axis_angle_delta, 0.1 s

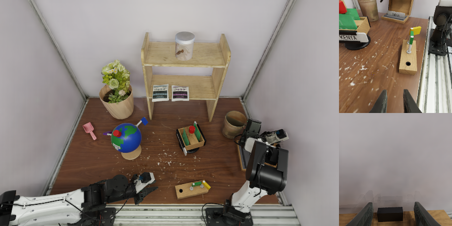R 278 -585 133, -12 -96 -24, -99 13 -1, 57. L 101 26 120, 31 -85 -43, -94 -34 -1, 25. Camera -125 -42 883, 64 0 -77, 0 -100 0

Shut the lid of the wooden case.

right position: 0.7 -0.1 -1.2; rotation: 0.59 0.36 0.72 2.5; gripper: 5.8
left position: 0.0 0.0 0.0; gripper: 2.6
